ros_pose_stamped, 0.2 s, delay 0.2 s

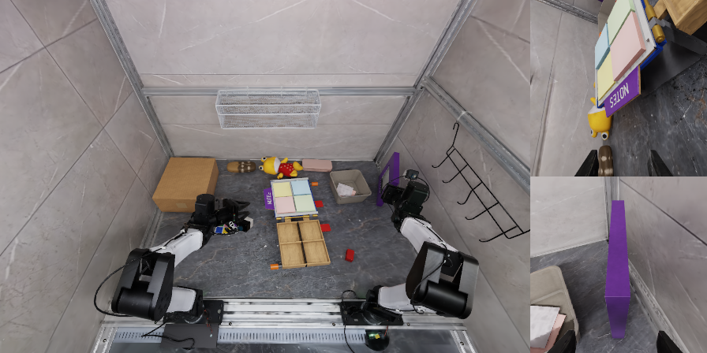R 406 -470 190, 84 -34 -41, -38 -93 0, 60. L 335 135 155, 53 -77 -35, -48 7 -87, 37. Camera -122 54 892, 65 1 -76, 1 -100 0
right_pose: {position: {x: 0.4064, y: -0.4696, z: 0.1902}, orientation: {x: 0.825, y: -0.163, z: 0.532, w: 0.103}}
right_gripper: {position: 0.0601}
left_pose: {position: {x: 0.3346, y: 0.1347, z: 0.1552}, orientation: {x: -0.384, y: 0.727, z: -0.565, w: 0.065}}
left_gripper: {position: 0.0368}

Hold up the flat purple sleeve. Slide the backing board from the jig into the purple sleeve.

right_pose: {position: {x: 0.4065, y: -0.4696, z: 0.1903}, orientation: {x: 0.824, y: -0.163, z: 0.532, w: 0.103}}
right_gripper: {position: 0.0599}
left_pose: {position: {x: 0.3848, y: 0.1170, z: 0.1147}, orientation: {x: -0.187, y: 0.721, z: -0.647, w: 0.162}}
left_gripper: {position: 0.0356}
